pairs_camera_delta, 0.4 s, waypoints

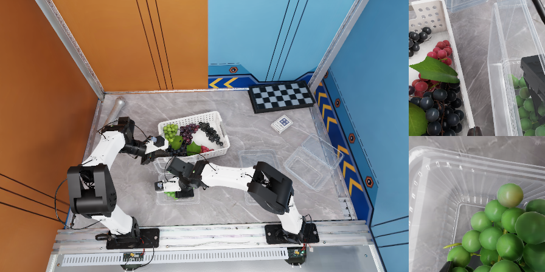R -114 231 948, -44 49 75, -18 -87 46, 43. L -152 76 915, 82 27 50, -1 88 -47, 0. Camera 976, -1 -50 -86

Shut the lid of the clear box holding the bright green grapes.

R: position x=+14 y=+8 z=+8 rotation rx=-2.3 ry=+3.6 rz=-2.3 grip=-5 | L: position x=-2 y=+4 z=+0 rotation rx=-2.5 ry=+0.7 rz=-0.2
